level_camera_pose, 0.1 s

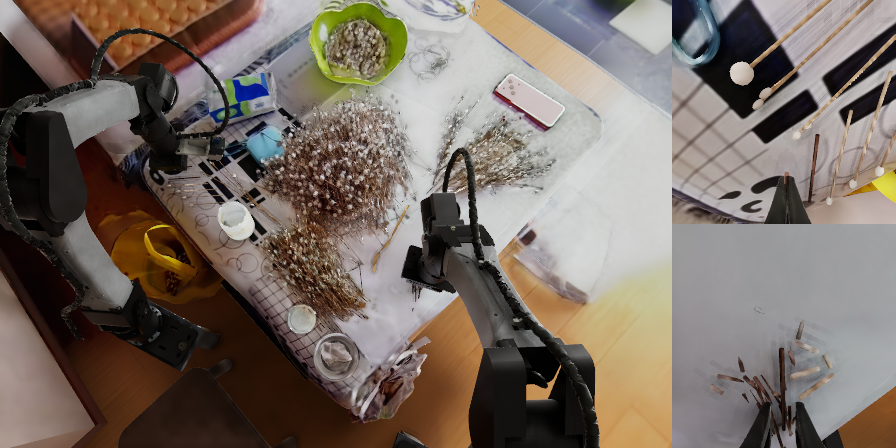R 175 775 166, -1 100 1, 95 1 -30, 19. L -343 765 416, -1 100 -1, 8 -1 -100, 1. Camera 786, 0 94 34, 100 0 0
R544694291499600501595501470019 L414691354499600499508499400001

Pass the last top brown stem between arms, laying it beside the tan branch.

R544692291499600501595501470019
